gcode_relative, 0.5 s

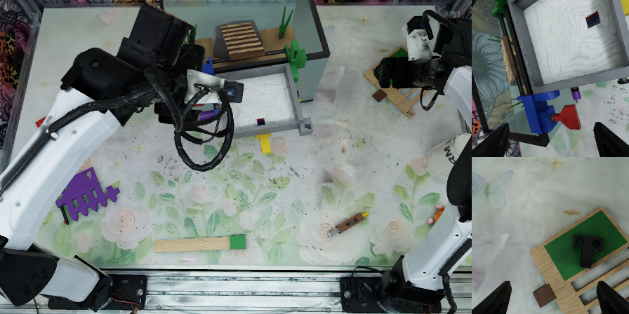R 501 -360 70, 56 17 -81, 13 -98 -12, 87. L 352 84 249, 45 -34 -83, -85 12 -51, 87. Camera -1 3 844, 34 2 -94, 1 -100 -2

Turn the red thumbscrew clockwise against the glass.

T1 G91 G1 X17.0 Y-13.5 Z-10.7 A-2.7 B2.7 C-2.6 S86.9
T2 G91 G1 X0.0 Y0.0 Z0.0 A0.0 B0.0 C0.0 S87.2
